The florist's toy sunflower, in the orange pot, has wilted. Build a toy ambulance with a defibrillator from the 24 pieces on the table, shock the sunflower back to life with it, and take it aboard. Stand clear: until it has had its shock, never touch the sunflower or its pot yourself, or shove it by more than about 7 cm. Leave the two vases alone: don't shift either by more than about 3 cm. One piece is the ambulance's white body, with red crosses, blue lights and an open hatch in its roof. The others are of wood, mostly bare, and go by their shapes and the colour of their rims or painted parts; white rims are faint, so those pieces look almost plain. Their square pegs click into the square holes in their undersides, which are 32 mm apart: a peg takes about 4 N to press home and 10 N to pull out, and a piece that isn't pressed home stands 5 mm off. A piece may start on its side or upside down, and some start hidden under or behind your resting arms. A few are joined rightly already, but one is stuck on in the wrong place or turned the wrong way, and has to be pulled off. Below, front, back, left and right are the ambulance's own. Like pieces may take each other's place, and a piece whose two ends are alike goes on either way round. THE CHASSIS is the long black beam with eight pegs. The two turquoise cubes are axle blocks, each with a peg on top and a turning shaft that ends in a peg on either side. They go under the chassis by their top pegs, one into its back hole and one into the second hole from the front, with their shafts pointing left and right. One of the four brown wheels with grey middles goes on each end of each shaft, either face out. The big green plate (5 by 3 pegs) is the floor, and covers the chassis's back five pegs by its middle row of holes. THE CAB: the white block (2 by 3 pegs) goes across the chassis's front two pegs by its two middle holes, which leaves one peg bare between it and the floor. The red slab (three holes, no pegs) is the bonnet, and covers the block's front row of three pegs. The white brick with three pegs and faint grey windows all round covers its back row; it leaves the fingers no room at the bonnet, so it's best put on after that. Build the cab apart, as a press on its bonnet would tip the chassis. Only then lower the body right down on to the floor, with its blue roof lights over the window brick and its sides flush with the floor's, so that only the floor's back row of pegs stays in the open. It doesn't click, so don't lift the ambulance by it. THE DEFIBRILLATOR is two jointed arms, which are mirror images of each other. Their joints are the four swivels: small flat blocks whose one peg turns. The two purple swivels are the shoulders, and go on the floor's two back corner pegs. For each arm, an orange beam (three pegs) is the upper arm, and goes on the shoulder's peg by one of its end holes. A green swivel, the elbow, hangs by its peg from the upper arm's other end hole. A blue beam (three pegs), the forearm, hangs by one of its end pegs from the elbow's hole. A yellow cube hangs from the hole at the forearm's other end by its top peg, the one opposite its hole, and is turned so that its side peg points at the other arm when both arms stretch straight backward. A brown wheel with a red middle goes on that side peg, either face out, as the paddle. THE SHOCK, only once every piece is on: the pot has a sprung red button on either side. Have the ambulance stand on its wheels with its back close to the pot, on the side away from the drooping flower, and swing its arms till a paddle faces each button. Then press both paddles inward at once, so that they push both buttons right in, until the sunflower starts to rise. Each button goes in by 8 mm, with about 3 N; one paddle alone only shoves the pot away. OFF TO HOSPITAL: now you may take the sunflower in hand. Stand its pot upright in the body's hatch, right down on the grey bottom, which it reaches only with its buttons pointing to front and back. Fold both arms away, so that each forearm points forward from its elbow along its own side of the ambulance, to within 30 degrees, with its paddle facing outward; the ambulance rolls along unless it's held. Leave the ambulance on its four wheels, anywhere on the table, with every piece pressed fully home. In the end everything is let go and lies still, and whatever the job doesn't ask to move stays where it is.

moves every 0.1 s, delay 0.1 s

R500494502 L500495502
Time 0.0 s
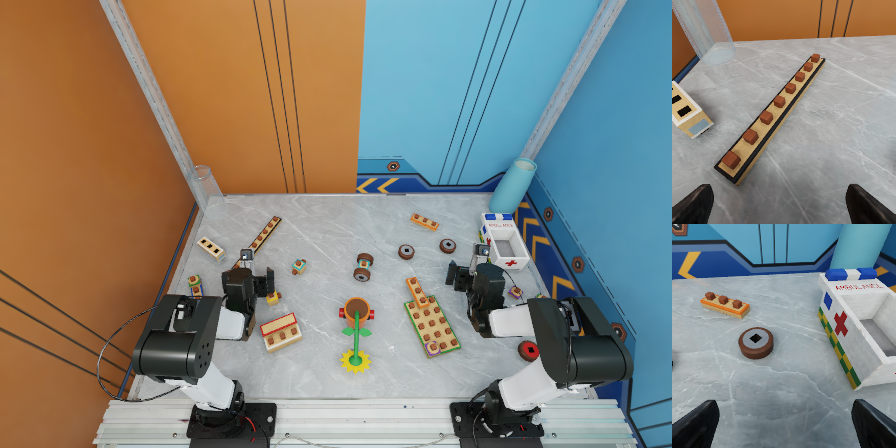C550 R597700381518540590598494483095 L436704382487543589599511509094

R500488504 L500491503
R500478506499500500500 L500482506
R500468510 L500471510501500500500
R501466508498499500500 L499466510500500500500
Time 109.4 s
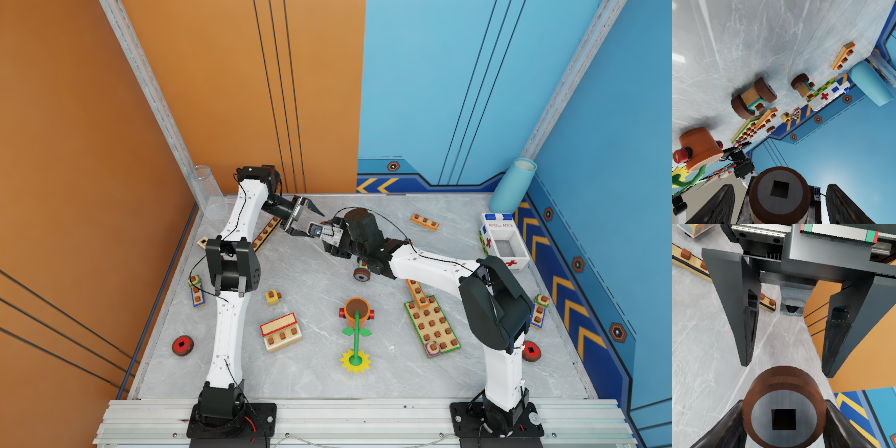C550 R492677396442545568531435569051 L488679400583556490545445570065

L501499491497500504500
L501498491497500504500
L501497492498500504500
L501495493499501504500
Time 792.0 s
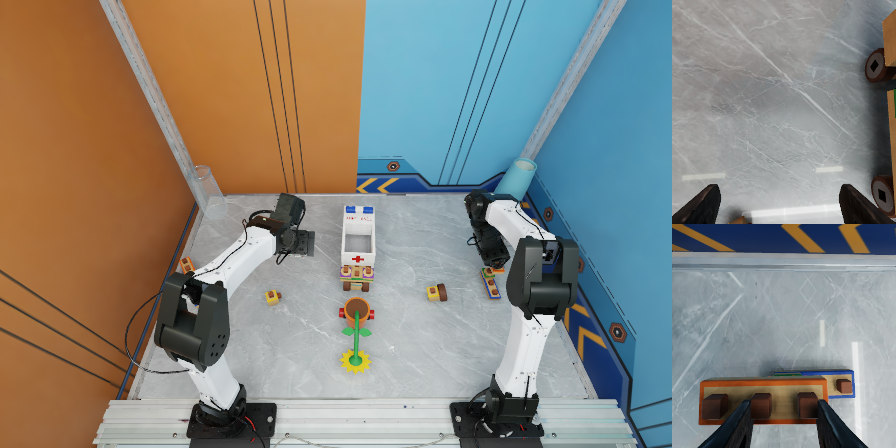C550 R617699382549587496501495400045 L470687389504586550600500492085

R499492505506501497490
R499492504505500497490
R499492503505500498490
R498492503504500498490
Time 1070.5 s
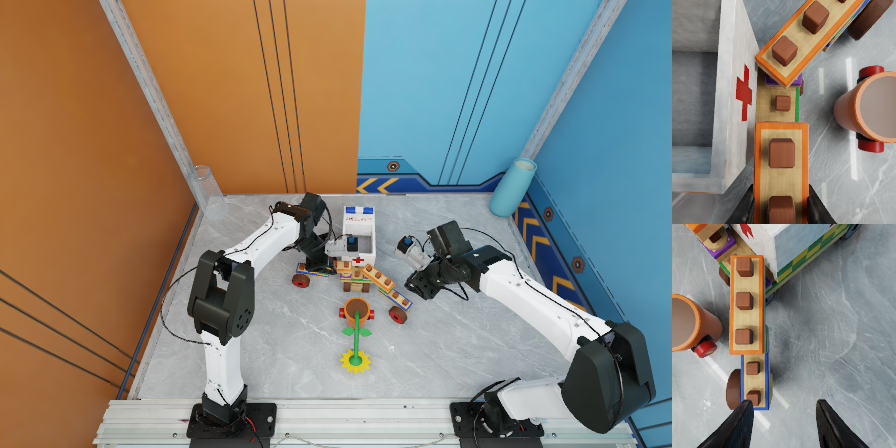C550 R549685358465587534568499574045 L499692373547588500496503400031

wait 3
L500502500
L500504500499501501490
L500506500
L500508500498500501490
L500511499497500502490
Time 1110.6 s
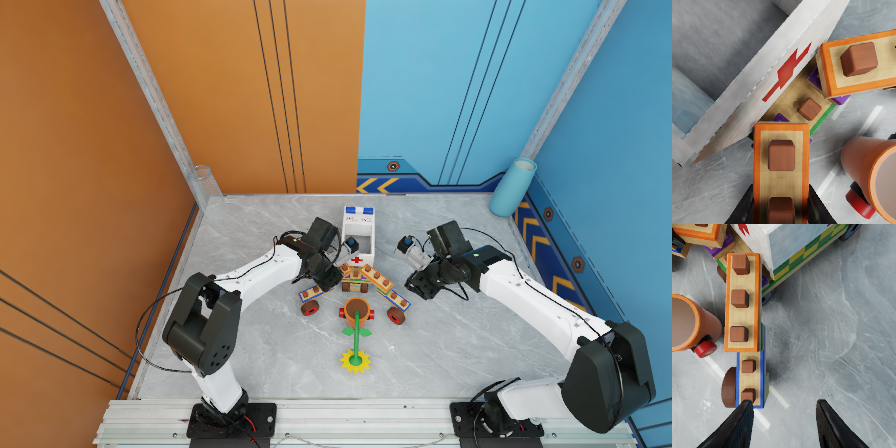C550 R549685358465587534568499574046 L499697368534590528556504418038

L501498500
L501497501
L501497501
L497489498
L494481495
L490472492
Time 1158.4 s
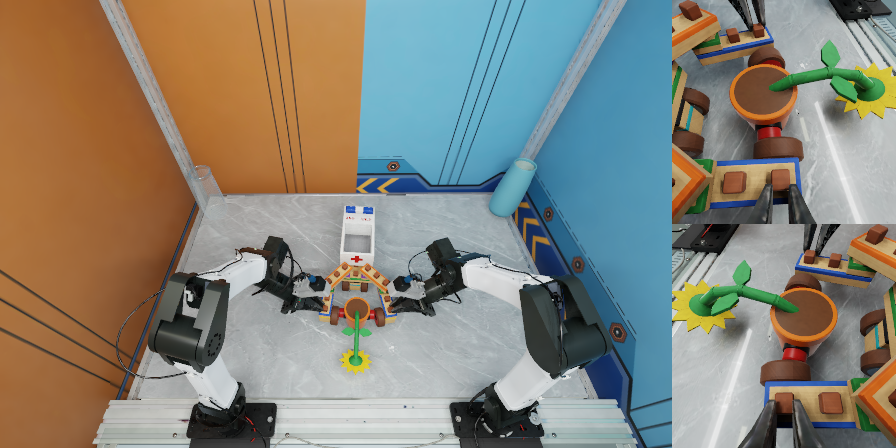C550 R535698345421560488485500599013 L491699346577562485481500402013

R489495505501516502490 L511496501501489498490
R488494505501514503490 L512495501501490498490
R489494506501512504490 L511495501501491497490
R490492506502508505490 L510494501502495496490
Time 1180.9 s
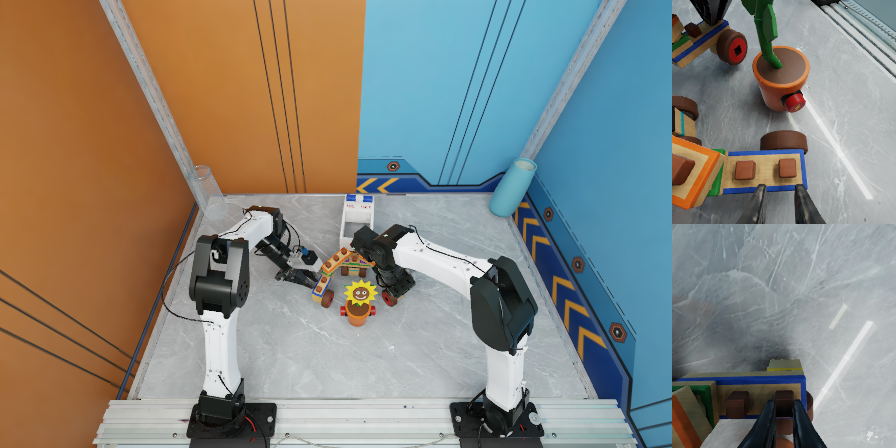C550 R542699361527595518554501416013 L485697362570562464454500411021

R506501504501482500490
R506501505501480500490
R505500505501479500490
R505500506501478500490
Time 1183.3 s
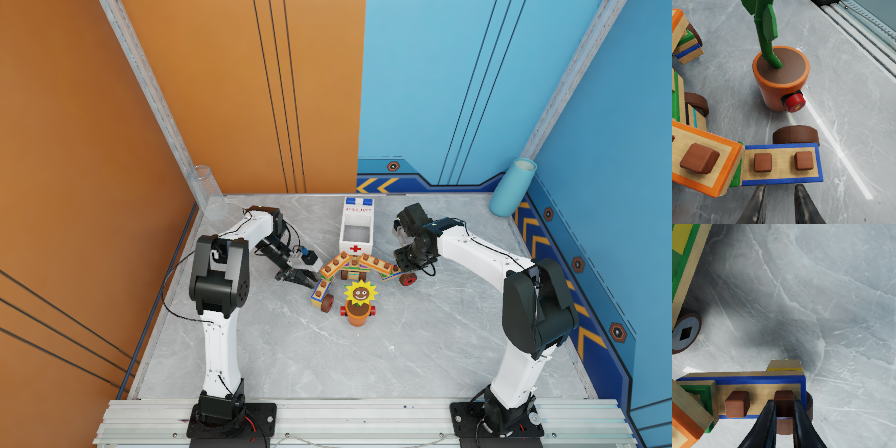C550 R549698379490595529591497541013 L485697362570562464454500411021

R479502514501469504490
R479502513500470504490
R478502512500470504490
R477502510500471505490
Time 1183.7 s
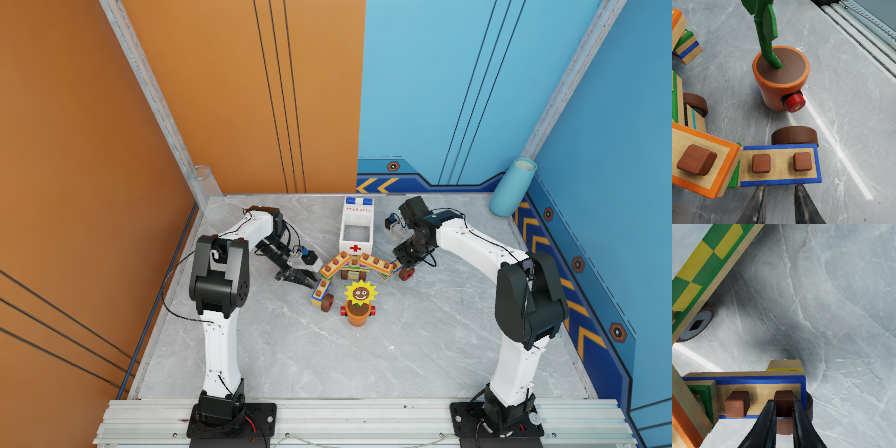C550 R548698383485596525579497561013 L485697362570562464454500411021

R477503509500471505490
R477503509500472505490
R477503508500473505490
R477503507499474506490
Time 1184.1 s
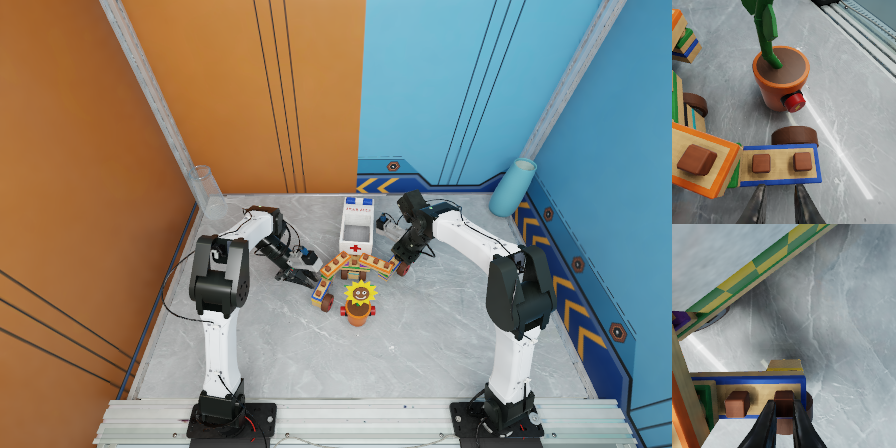C550 R544698386479596519559497581013 L485697362570562464454500411021

R478502506499476506490
R480503504499482506490
R480503502499483506490
R480503502499482506490
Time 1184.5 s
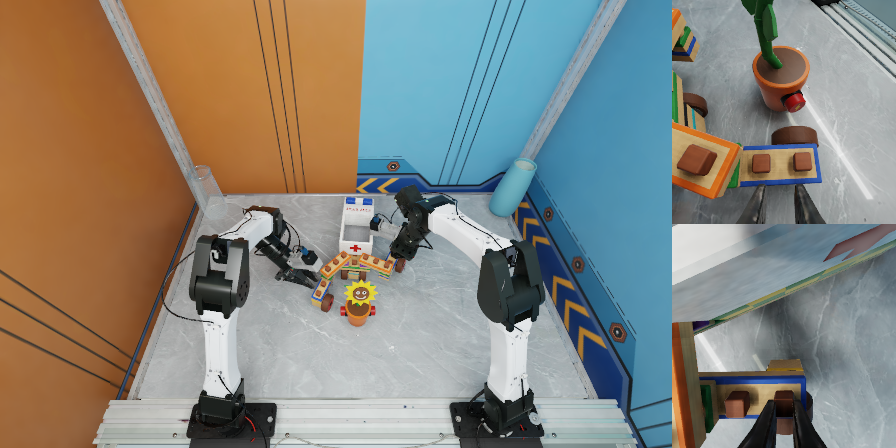C550 R542698388476596515545497589013 L485697362570562464454500411021

R479503503499480506490
R479503502499480506490
R481503501499485506490
R484503500499490506490
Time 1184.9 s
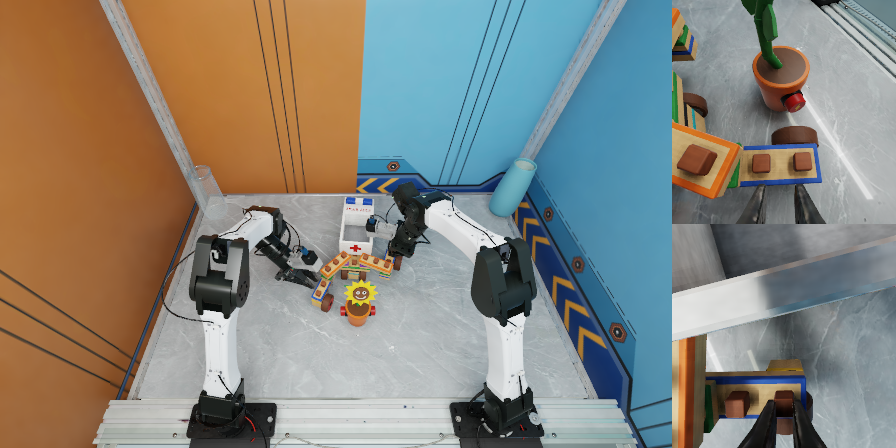C550 R540698389474596510530498595013 L485697362570562464454500411021

R486503499499494506490
R487503499499496506490
R488503499498497505490
R488503499498497505490
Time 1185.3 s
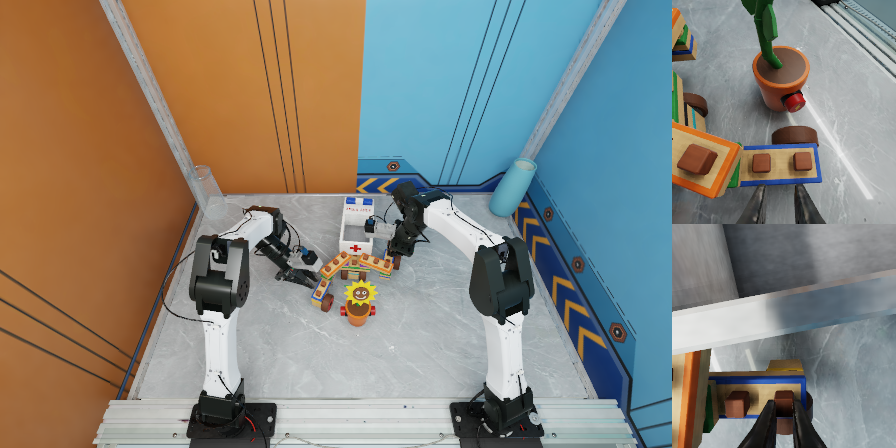C550 R539698389474596510526498596013 L485697362570562464454500411021

R488503500498497505490
R488503500499497505490
R488503499499497506490
R489503499499498506490
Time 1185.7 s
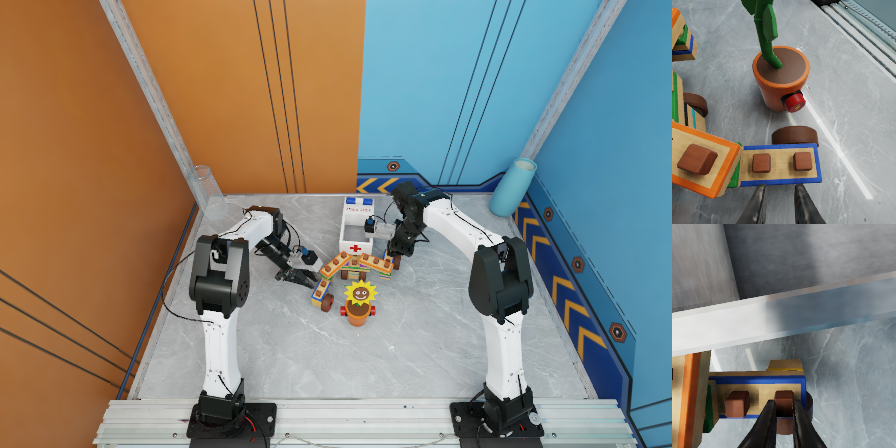C550 R539698389474596509526498597013 L485697362570562464454500411021

R489503499499498506490
R488503499499498505490
R488503499499497505490
R488503499499498506490
R489503500499498506490
R488503499499498506490
R488503499499498505490
R488503499499498505490
R488503499499498506490
R489503499499498506490
R489503499499498506490
R488503499499498505490
R488503499499498505490
R488503499499498506490
R489503500499498506490
R489503499499498506490
R488503499499498506490
R488503499499498505515
R487503499499498505515
R488503499499498506513
R489503499499498506500
R489503500499498505500
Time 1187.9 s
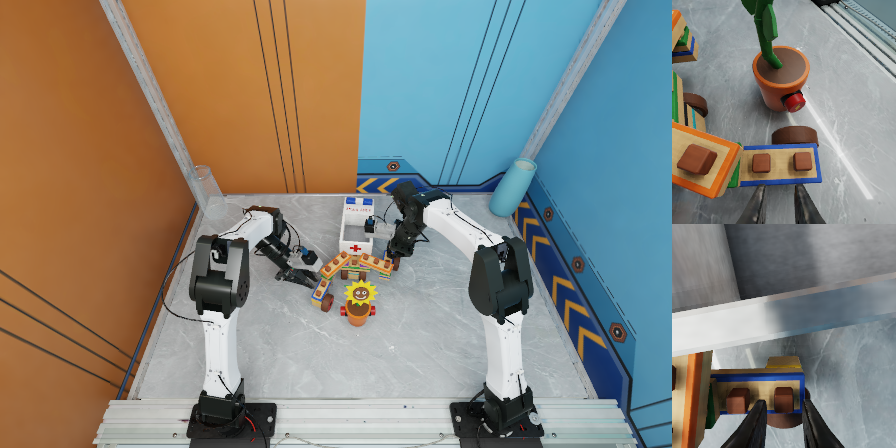C550 R539698389474596509526498597027 L485697362570562464454500411021

R488503499499498505500
R491495499499498505500
R495487498499498505500
R498477497499498505500
R499470495499498505500
R500471495499498505500
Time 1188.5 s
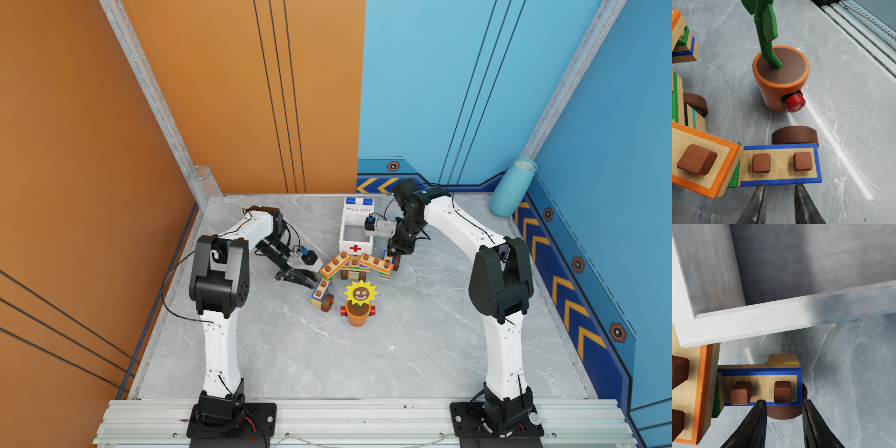C550 R540694390473596509525498597027 L485697362570562464454500411021

R499473494499498506500
R496481493499498506500
R494486493499498506500
R492488495500498506500
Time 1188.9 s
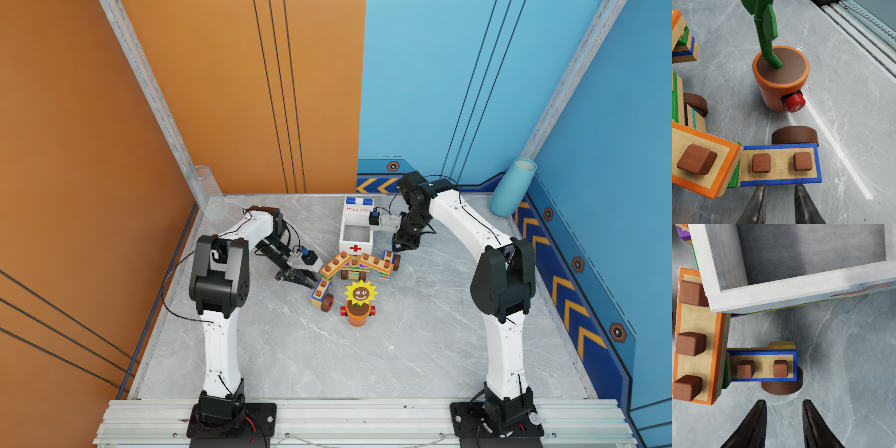C550 R542690389474596508525499597027 L485697362570562464454500411021

R491488497501498506500
R490488498502498506500
R490488499502499506500
R490488499502499507500
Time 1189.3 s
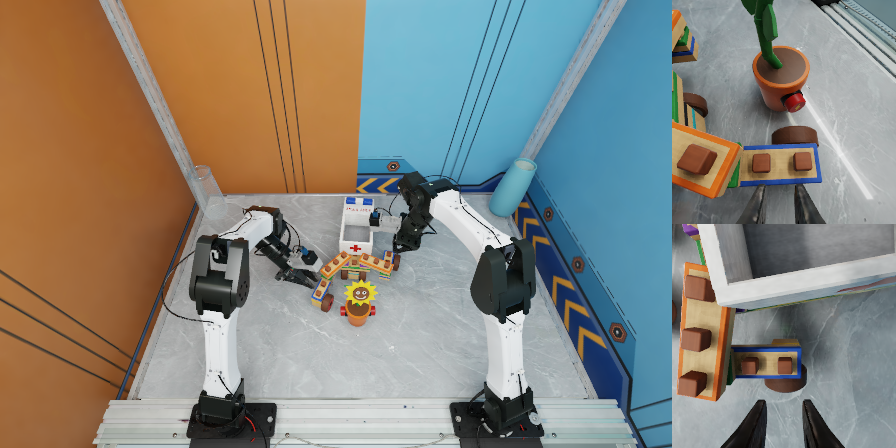C550 R542690388474596507525500597027 L485697362570562464454500411021

R490488499502499507500
R490488499502499506500
R490488499502499506500
R490489499502499506500
R490489499502499506500
R490489499502499506500
R490489499502499506500
R490489499502498506500
R491490499501499506500
R494494500501499504500
R495497500500499503500
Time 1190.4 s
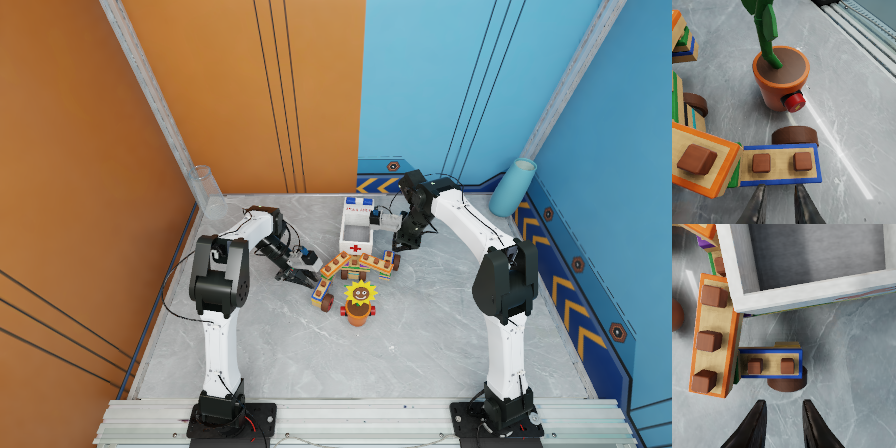C550 R541688388471595507524500597027 L485697362570562464454500411021

R495498500
R495498500
R495498500
R496498500
R496498500
R496498501
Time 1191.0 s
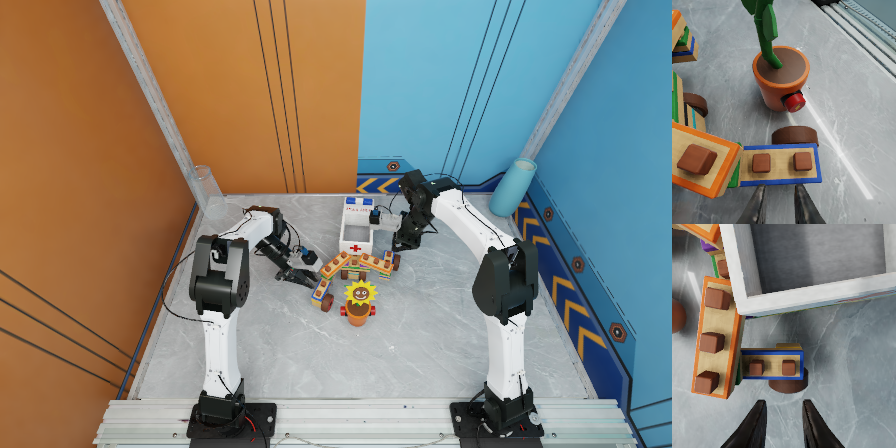C550 R541687388471595507524500597027 L485697362570562464454500411021

R497498501
R497498501
R497498501 L501487500499499502504
R497498501 L501475499497497504500
R497498501 L501472498489492513500
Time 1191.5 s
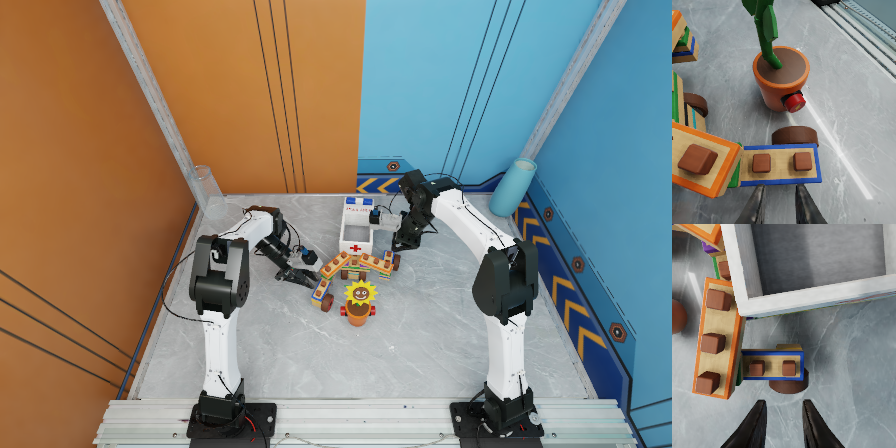C550 R541687388470595507524500597027 L485696363570562464455499411025

R497499501 L502475495482487521500
R497499501 L501481491477482528500
R498499500 L501488488474478532500
L499492488474475535500
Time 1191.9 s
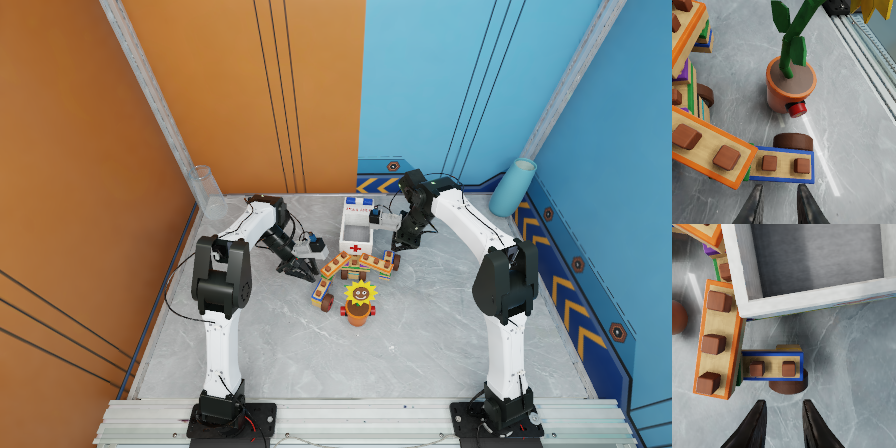C550 R541687388470595507524500597027 L487691363562569462471475408025

L498492491476473537500
L498492492479471537500
L497494493481469537500
L496496492483467538500
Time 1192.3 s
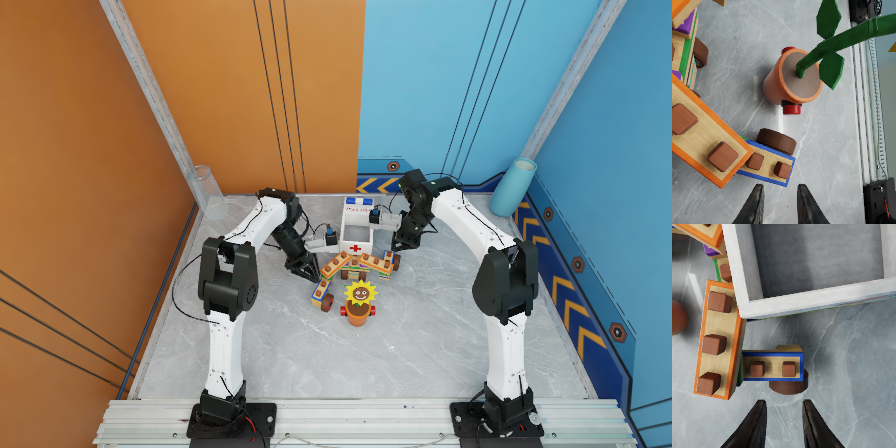C550 R541687388470595507524500597027 L488689361548578459507451413025

L496495494485466538500
L496493494488465537500
L495493493490464537500
L494494491491462536500
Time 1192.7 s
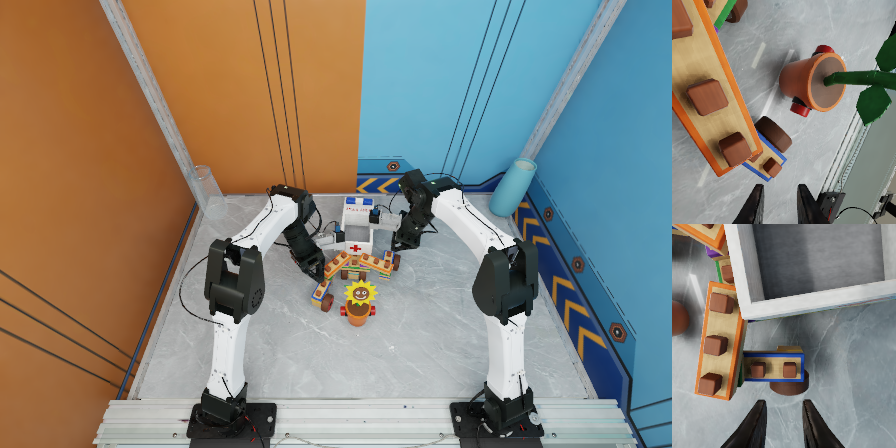C550 R540687388469595507524501597027 L489689361535586462543449426025

L493492491493461536500
L493490492496460535500
L493488492499459534500
L493486492502458533500
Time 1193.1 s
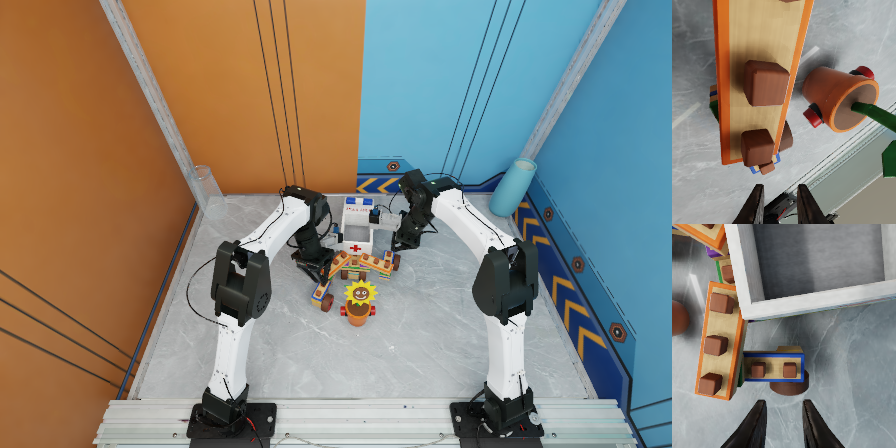C550 R540687388469595507524501597027 L490690360518592465583467455025

L492484492505457532500
L492482493508457530500
L491481494510456529500
L491482495513455527500
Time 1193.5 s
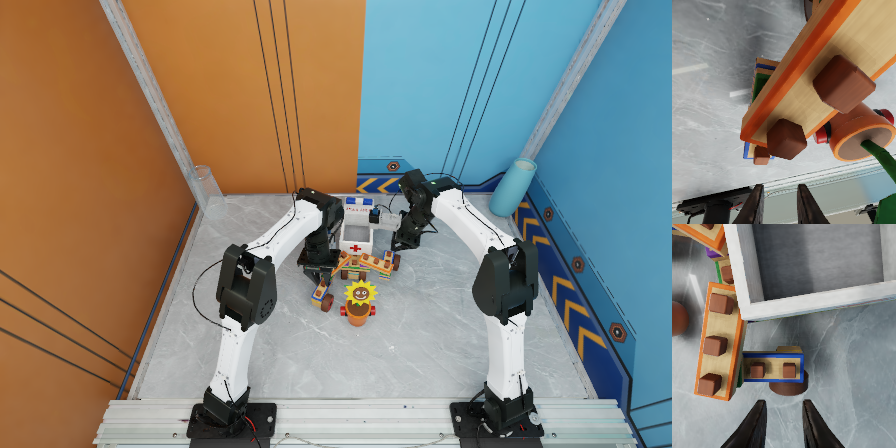C550 R540687388469595507524500597027 L491690358506596471598490486025

L491483496515455525500
L492483496518454523500
L492485497519454522500
L492488498521454519500
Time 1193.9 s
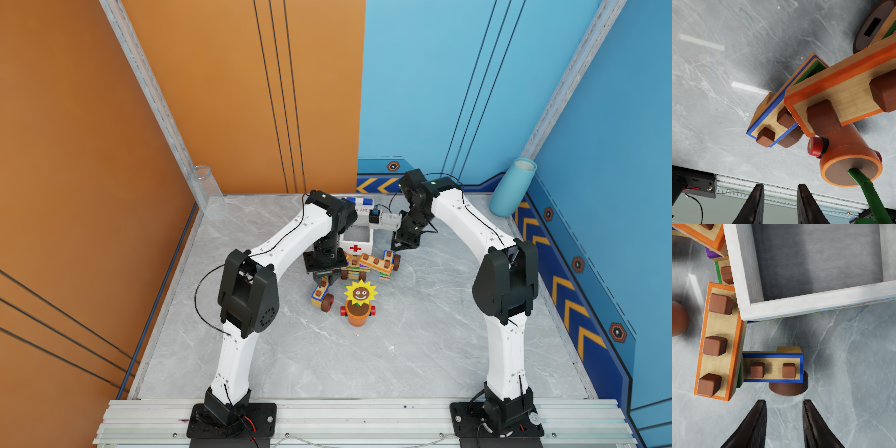C550 R540687388469595507524500597027 L492687356492598483594513531025

L492489500523454517500
L493489501526454515500
L495488504529454513500
L494494506529458510500
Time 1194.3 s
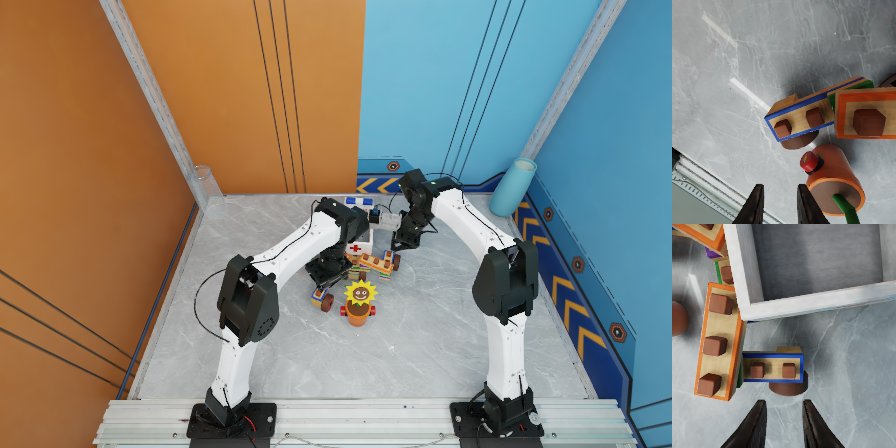C550 R540687388469595507524500597027 L492687354483598492574518564025

L492500508528461507500
L489507510522472505500
L490511513517482503500
L494505513513490501500
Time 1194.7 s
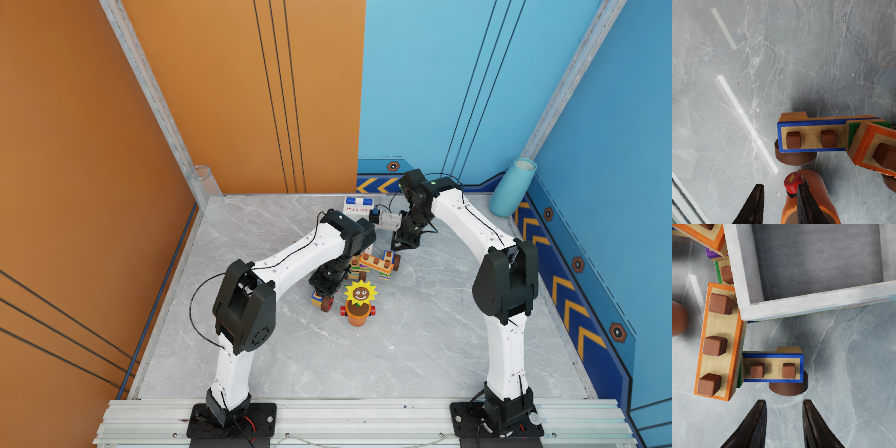C550 R540687388469595507524500597027 L490691353475597502546510588025

L497498511511495501500
L498492510510497500500
L496491508508498501500
L495491506507499501500
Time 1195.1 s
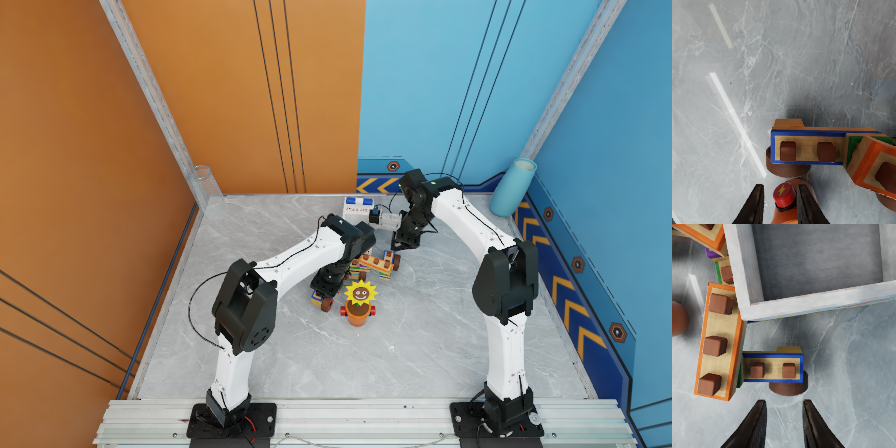C550 R540687388469595507524500597027 L490693354475597504543507590025

L495491505507500502500
L495491505507500502500
L494491505507500502500
L494491504507500502500
L494491504506500502500
L495491504506500502500
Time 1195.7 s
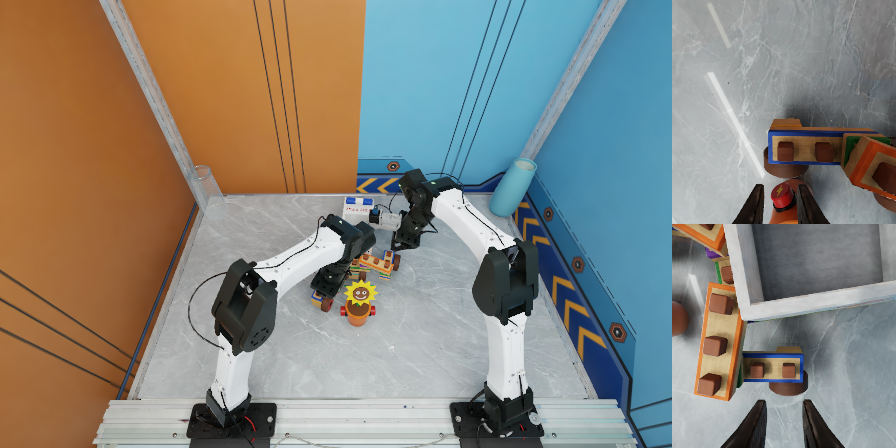C550 R540687388469595507524500597027 L490693355475597505543506590025

L495490505506500502500
L495490505506500502500
L495490504506499502500
L495490505506500502500
L495490505506500502500
L495490505506500502500
L495490505506500502500
L495491504506500502500
L496491504506500501500
L497493503504500501500
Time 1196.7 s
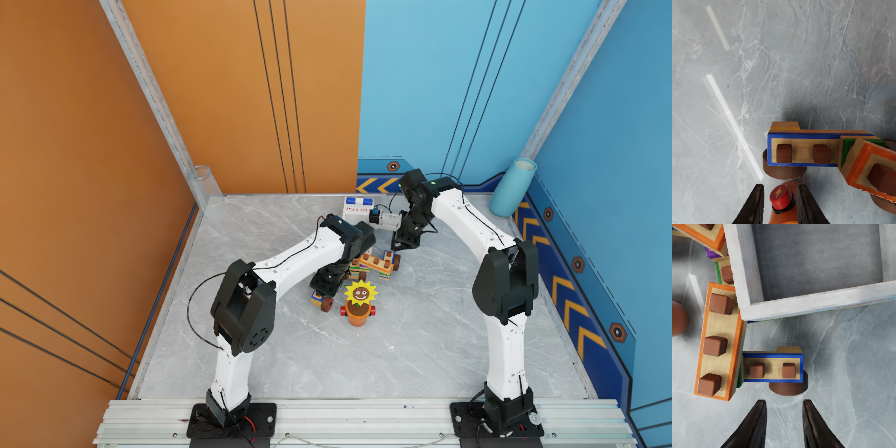C550 R540687388469595507524500597027 L489691356475596508543504590025

L497496502503499501500
L498499501
L498499501
L498499501
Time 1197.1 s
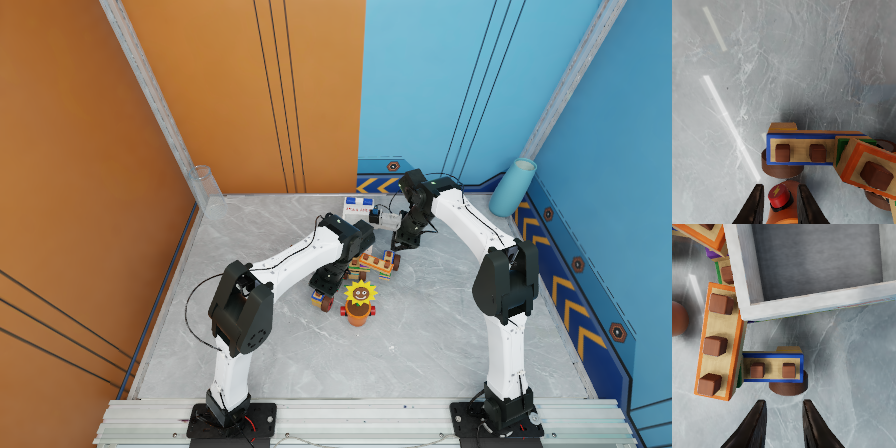C550 R540687388469595507524500597027 L489691356475596509542503591025

L497505502
L497511502503500500500
L497511502
L497511503503500499500
L499508506504500498500
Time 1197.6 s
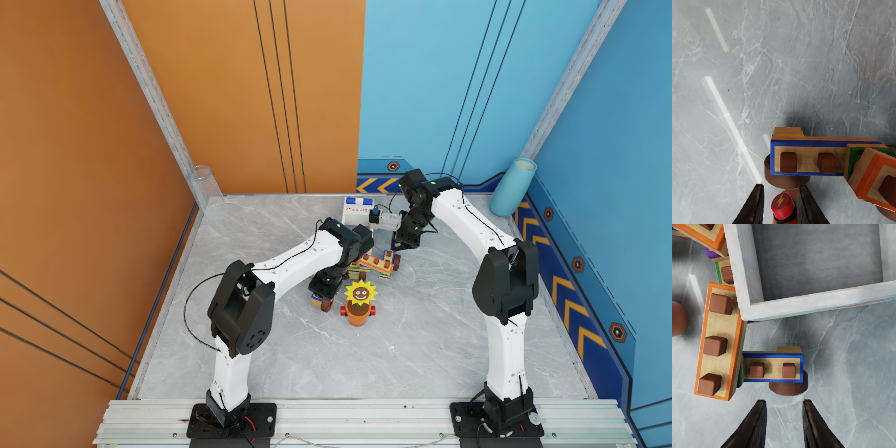C550 R540687388469595507524500597027 L488694355474596508542503591025

L498508506504500498500
L497507506503500499500
L497507506
L497507505
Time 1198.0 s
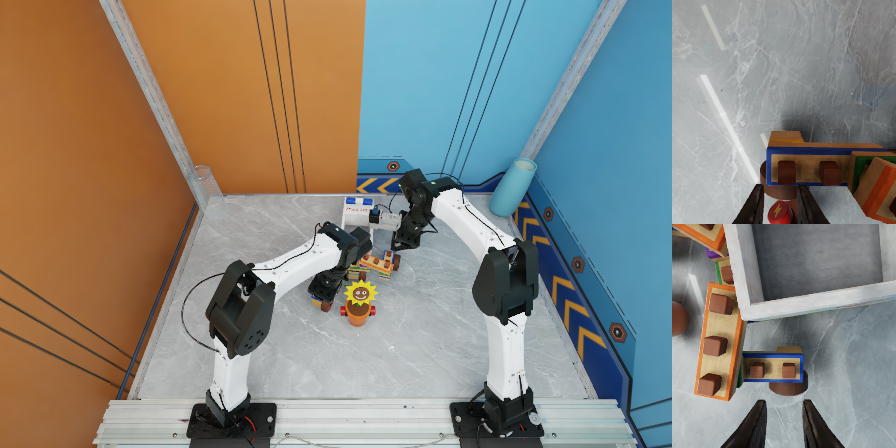C550 R540687388469595507524500597027 L488697356475596510541502591025

L497507505
L497505504
L498502504
L497501503
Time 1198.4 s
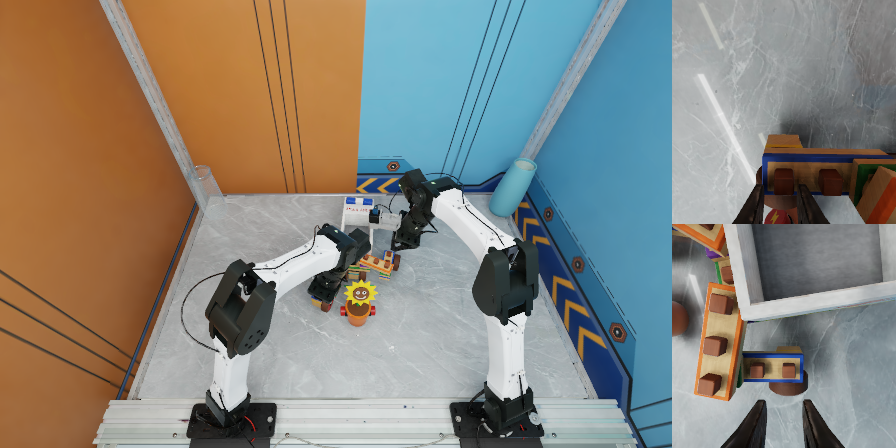C550 R540687388469595507524500597027 L488699356476596510541501591025

L497501502
L497501502
L496500502
L497500502
L497500502
L497500502
L497500502
L497500502
L497500502
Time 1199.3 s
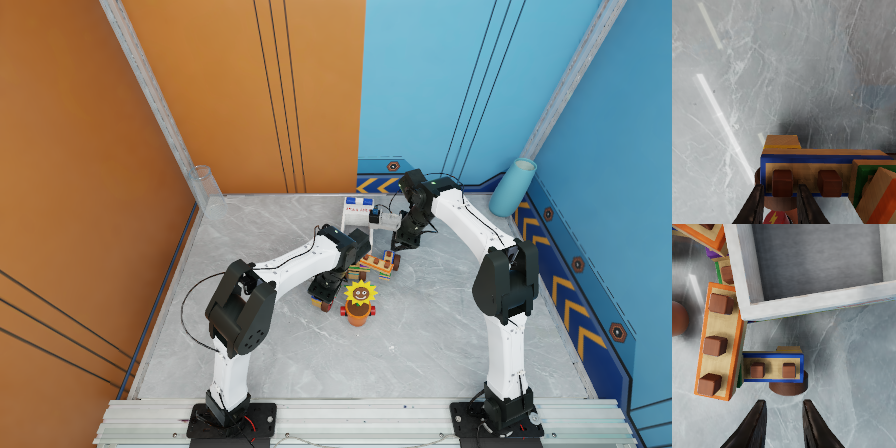C550 R540687388469595507524500597027 L488699356476596510541501591025

L497499502
L498499501
L499499501
hold
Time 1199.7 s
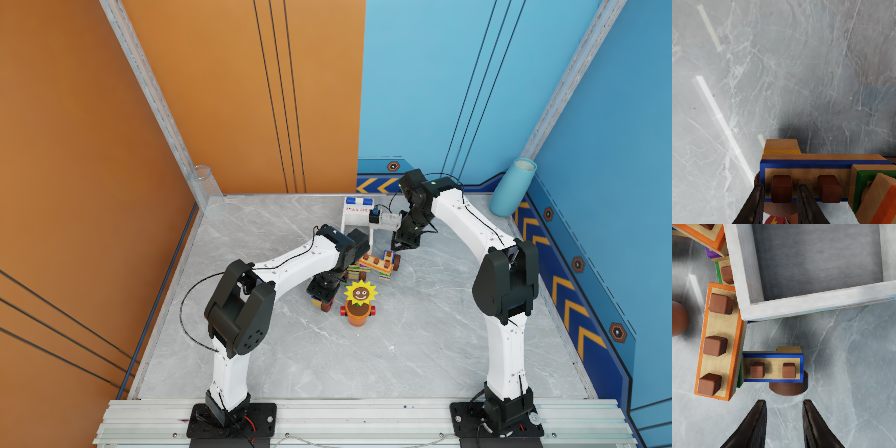C550 R540687388469595507524500597027 L487699357475596511542500591025

hold
hold
L500499500500500500476
L500499500500500500476
L500499500500500500488
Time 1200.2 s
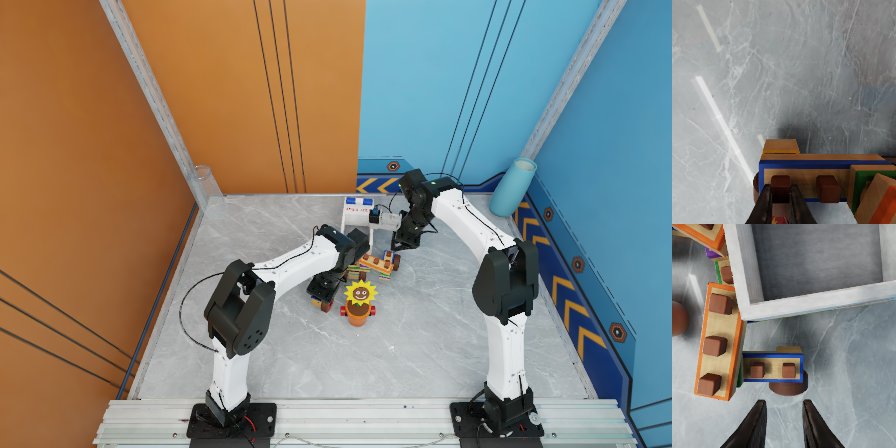C550 R540687388469595507524500597027 L487699357475596511542500591013

L500499500500499500488
L500499500500499500488
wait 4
L498499501500505500490
L495499502500510500490
L493499503501515500490
L492500504501518500490
L492499506501520501490
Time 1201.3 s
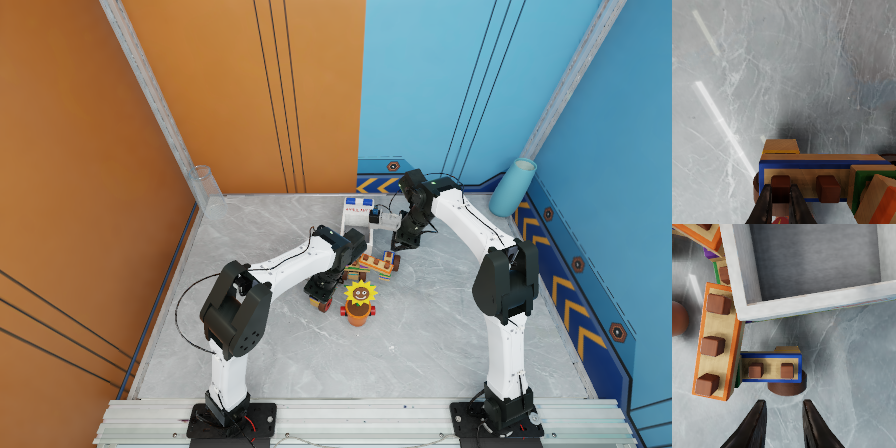C550 R540687388469595507524500597027 L486699357476596513549500587013

L494500508501521500490
L495500510502522500490
L495500511502523500490
L495500512502524500490
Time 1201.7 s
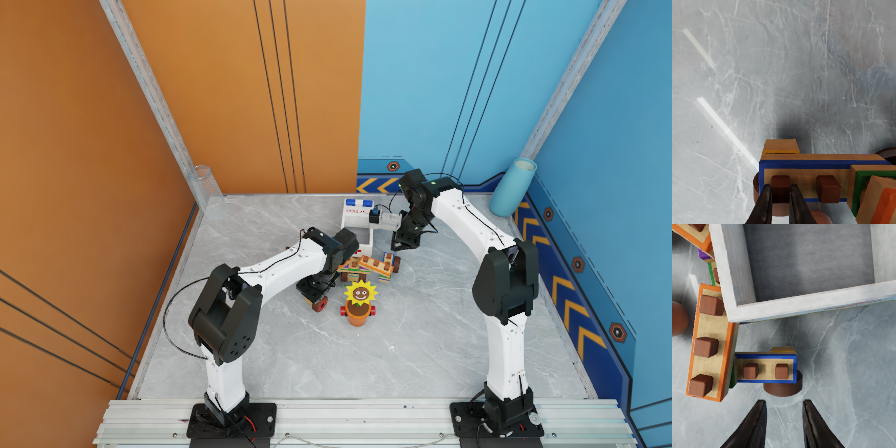C550 R540687388469595507524500597027 L483699358479596517564501577013

L496500512502525500490
L497500513502526500490
L497500513501527500490
L498500514501528499490
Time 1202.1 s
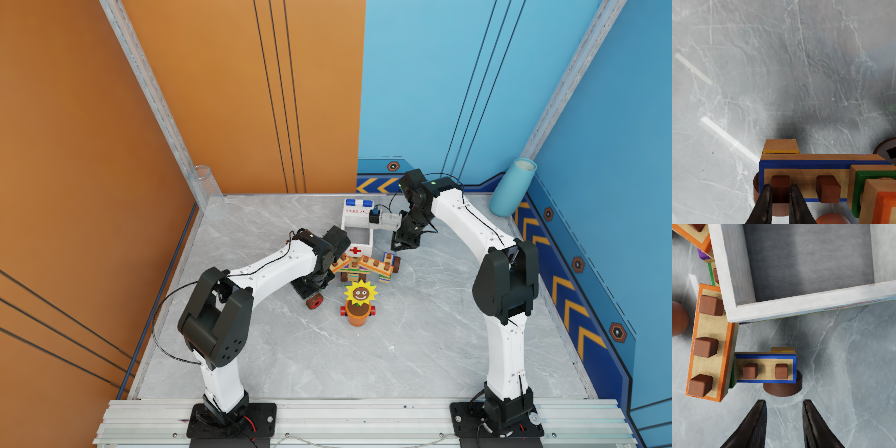C550 R540687388469595507524500597027 L479699361483596522580501559013

L499500514501528499490
L501500514501529498490
L502500514501530499490
L503500514501530498490
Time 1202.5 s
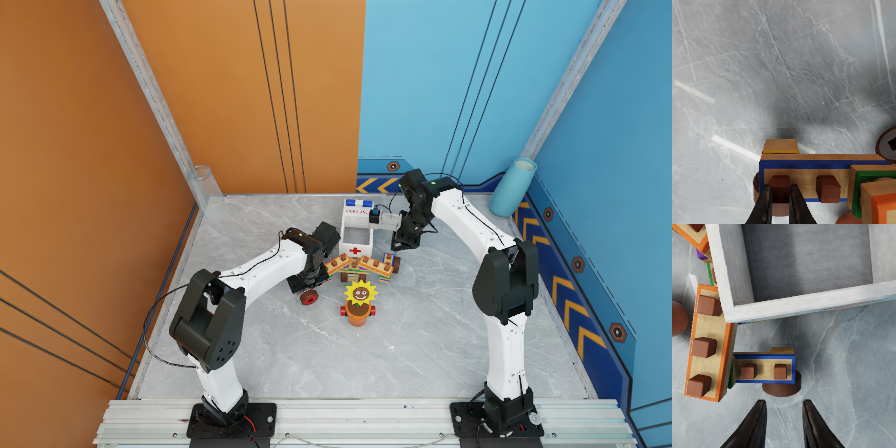C550 R540687388469595507524500597027 L477699365488596525592502538013

L505501515501531498490
L506501516501531498490
L507501516501532498490
L508501517502532498490
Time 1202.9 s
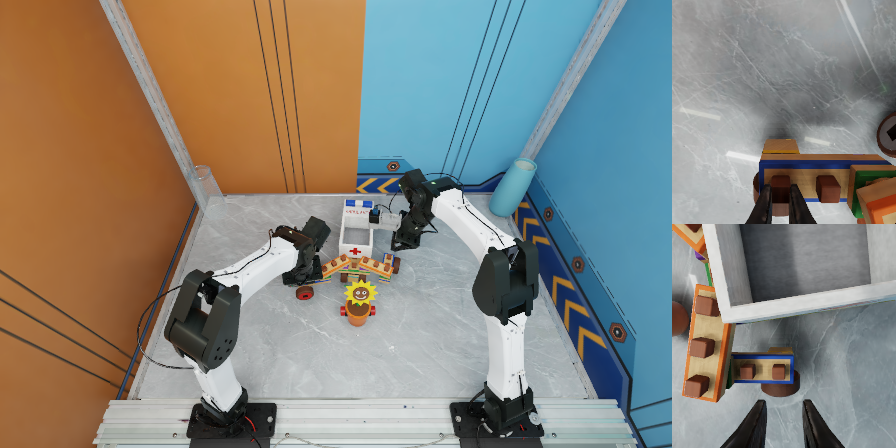C550 R540687388469595507524500597027 L476699369494596526599502517013

L509501517501533497490
L511501518501533497490
L512501519502532497490
L514501522502532497490
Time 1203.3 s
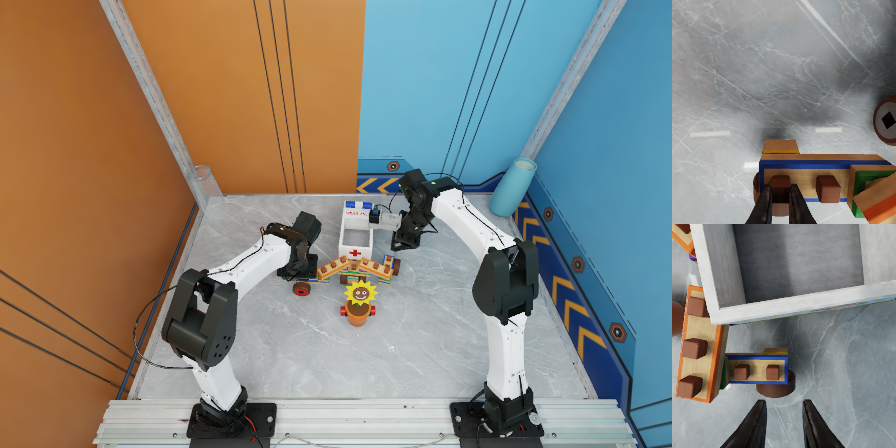C550 R540687388469595507524500597027 L475699372502597526599501486013

L516501524503533497490
L518500525503533497490
L519500524503533497490
L519501523503532496490
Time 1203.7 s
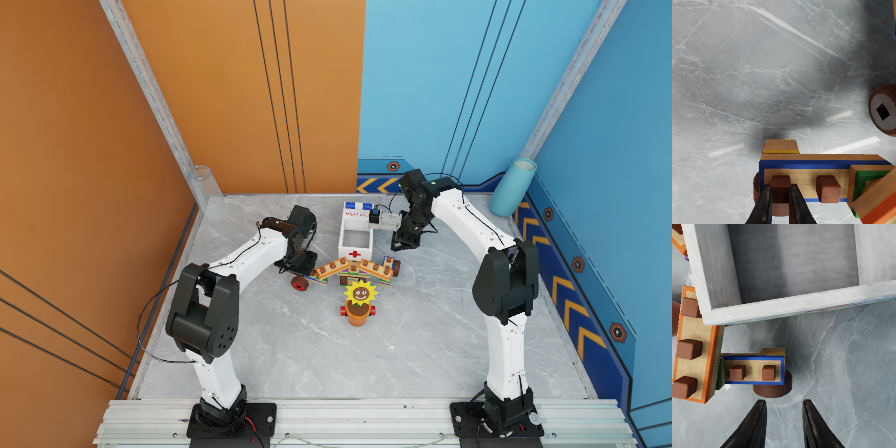C550 R540687388469595507524500597027 L475699377508597524592502460013

L520501522502532496490
L521501520502531495490
L522501519502531495490
L523501518502531495490
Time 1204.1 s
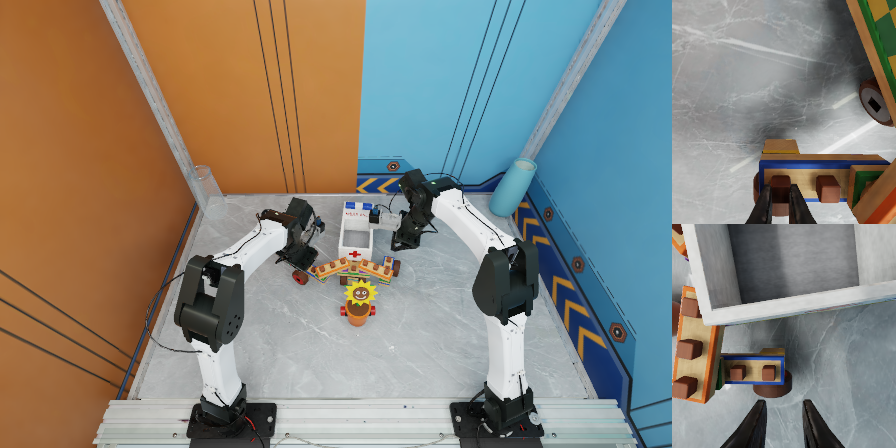C550 R540687388469595507524500597027 L477699381514597520578502437013

L523501517502530495490
L523501517502530495490
L523501516502529494490
L523501514502528494490
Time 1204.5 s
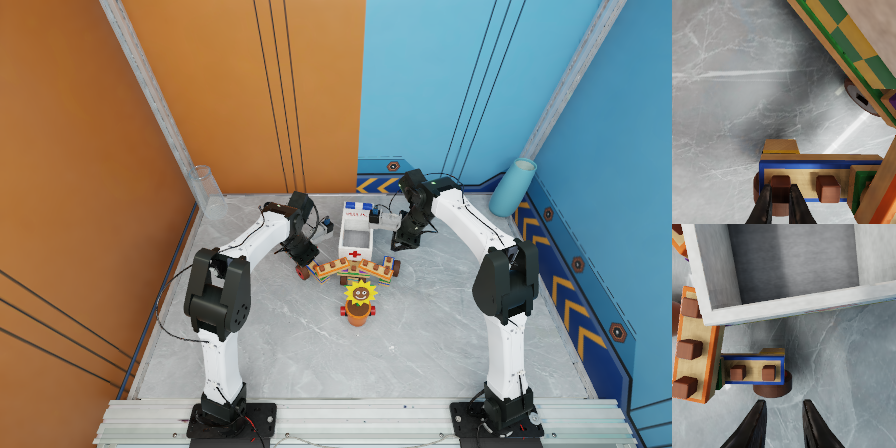C550 R540687388469595507524500597027 L480699384518597515559502419013

L524501513501527494490
L524501511501527494490
L523501511501526494490
L523502509501525494490
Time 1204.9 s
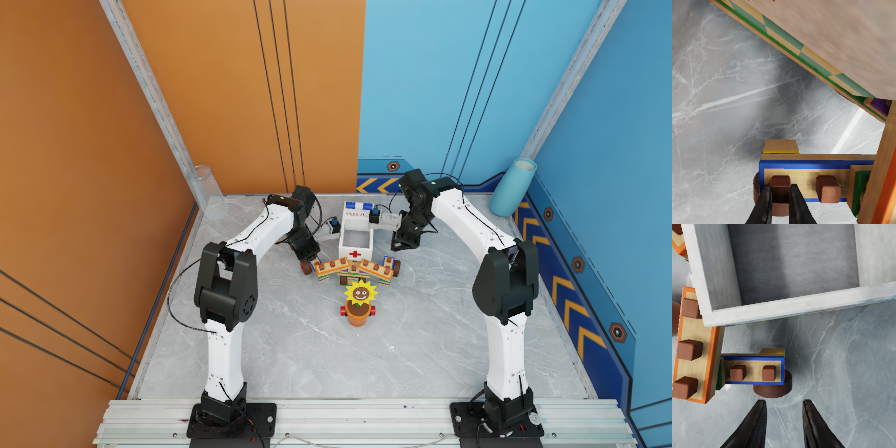C550 R540687388469595507524500597027 L483699387521597511538502408013

L523502508500524494490
L521502505500519494490
L521502504500518494490
L521502503499519494490
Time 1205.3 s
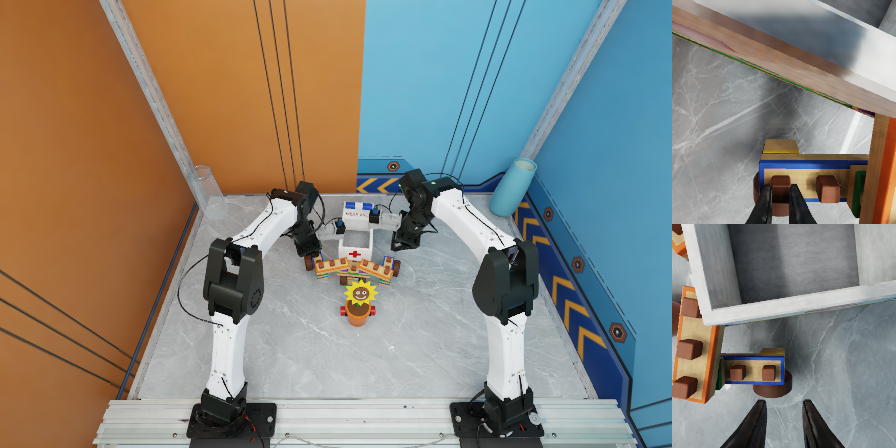C550 R540687388469595507524500597027 L485699389523597507522502403013

L521502503499520494490
L521502502499521494490
L519502499499516494490
L517502499499512494490
